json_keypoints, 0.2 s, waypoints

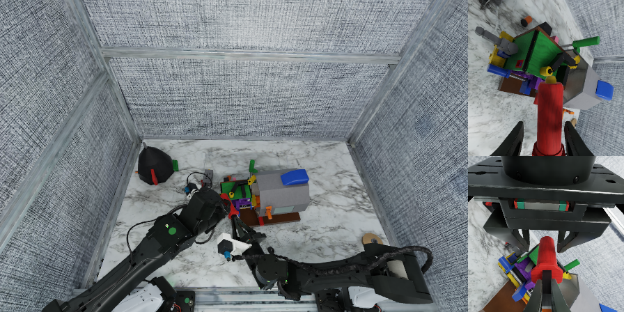R 190 70 225, 90 44 -2, 31 -59 75, 10. L 236 110 231, 61 -43 -66, 34 -61 71, 42. Camera -92 98 900, 63 -3 -78, -1 -100 3
{"right": {"points": [82.0, 16.4, 226.8, 185.0, 78.5, 213.7, 194.1, 60.9, 235.8]}, "left": {"points": [161.8, 161.7, 310.7, 246.3, 91.4, 253.3, 224.8, 129.5, 208.9]}}

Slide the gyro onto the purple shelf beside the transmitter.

{"right": {"points": [76.2, 18.5, 229.7, 178.1, 82.2, 221.3, 184.7, 70.4, 236.0]}, "left": {"points": [157.3, 166.3, 316.7, 245.1, 100.1, 259.3, 222.8, 139.1, 214.9]}}
